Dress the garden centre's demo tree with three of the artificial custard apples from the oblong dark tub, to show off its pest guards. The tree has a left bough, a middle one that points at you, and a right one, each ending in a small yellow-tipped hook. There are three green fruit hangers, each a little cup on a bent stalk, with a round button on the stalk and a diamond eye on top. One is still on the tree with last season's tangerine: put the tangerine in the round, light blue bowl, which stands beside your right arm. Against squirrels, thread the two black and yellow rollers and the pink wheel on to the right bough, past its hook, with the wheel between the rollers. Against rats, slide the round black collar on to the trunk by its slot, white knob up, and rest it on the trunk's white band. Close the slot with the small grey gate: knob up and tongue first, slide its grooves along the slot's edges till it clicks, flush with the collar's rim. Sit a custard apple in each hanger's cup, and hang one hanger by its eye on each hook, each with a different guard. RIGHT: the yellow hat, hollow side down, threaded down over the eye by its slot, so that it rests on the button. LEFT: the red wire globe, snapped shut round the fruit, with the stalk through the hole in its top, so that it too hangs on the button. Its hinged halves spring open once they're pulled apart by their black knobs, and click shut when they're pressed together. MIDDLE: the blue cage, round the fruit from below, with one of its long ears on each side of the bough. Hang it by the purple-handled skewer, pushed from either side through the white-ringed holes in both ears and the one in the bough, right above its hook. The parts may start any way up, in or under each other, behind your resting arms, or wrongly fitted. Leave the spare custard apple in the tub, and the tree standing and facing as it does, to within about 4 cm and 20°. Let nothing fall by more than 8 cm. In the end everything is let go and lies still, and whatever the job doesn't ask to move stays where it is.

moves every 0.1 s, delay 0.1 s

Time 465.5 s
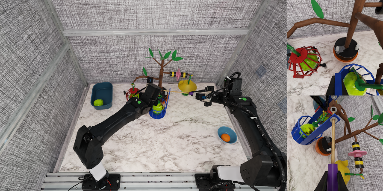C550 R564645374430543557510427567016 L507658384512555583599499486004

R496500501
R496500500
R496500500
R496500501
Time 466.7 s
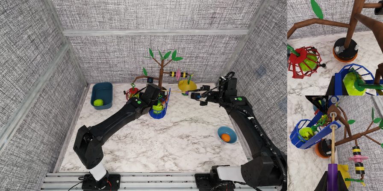C550 R558644375431544557510427568016 L508657384513554583599499486004

R491501502
R491501502
R491501502
R491501502
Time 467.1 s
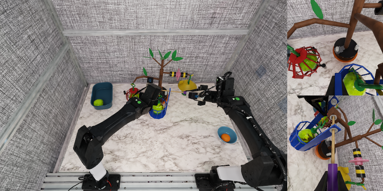C550 R556644375431544557510427568016 L508657384513554583599499486004

R491501502
R491501502
R491501502
R491501502
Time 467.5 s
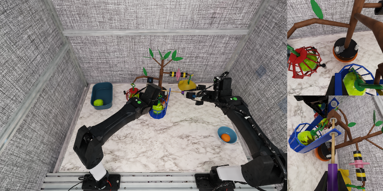C550 R554644375431544557510427568016 L508657384513554583599499486004

R491501502
R491501502
R491501502
R491501502
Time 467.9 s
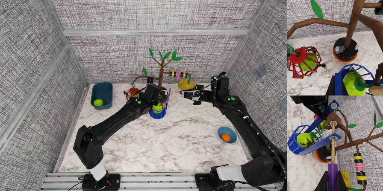C550 R551645376431544557510427568016 L508658384512555583599499486004

R491501502
R491501502
R493501502
R496501501
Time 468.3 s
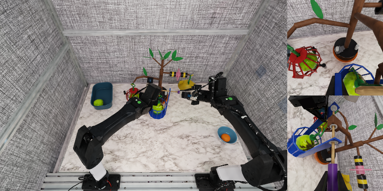C550 R548645376431544557510427568016 L508658384512555583599499486004

R498501501
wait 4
R498500501
R497500501
R497499500
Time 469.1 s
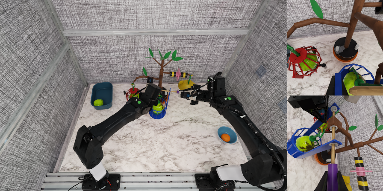C550 R547645376430544557510427568016 L508658384512555583599499486004

R497499500
R497499500
R496499500
R496499500
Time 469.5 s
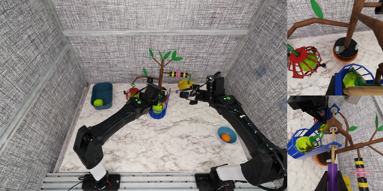C550 R546645376431544557510427568016 L508658384512555583599499486004

R496499500
R496499501
R496499501
R496499500
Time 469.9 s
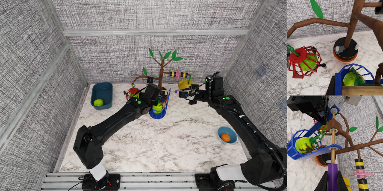C550 R545645377431544557510427568016 L508658384512555583599499486004

R496499500
R495500501
R494500501
R492499501
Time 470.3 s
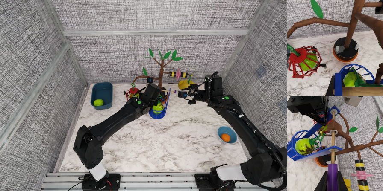C550 R544645377431544557510427568016 L507658384512555583599499486004

R492499502
R492499501
R493500501
R494499501
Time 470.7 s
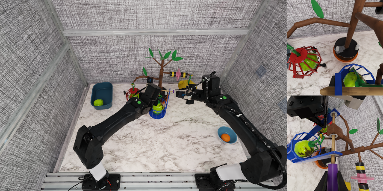C550 R542645377431544557510427568016 L507658384512555583599499486004

R493500501
R495500501
R497500501
hold
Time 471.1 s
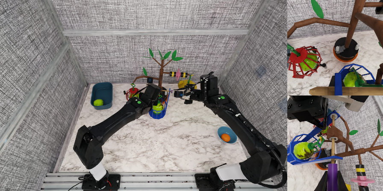C550 R540645377431544557510427568016 L507658384512555583599499486004

hold
hold
R500499500500500499525 L501500500500501500531
R500499500500500499525 L501500500500501500531
R500499500501500499520 L500500499500500501522
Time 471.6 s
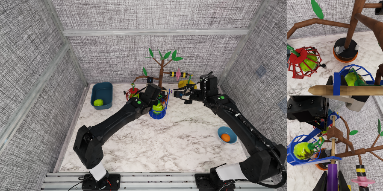C550 R540645377430544557510427568029 L508657385513554583599498486023

L499503498
L498504497498500502500
L497504498498500502500
L496504498498500502500
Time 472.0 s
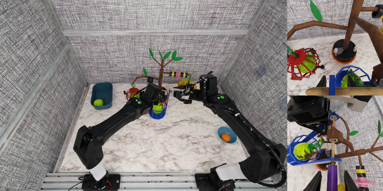C550 R540645378430544557509427568039 L509656385514553584599497486034

L496504498498500502500
L496505498498500502500
L496505498498500502500
L496505498498500503500
L496506498497500503500
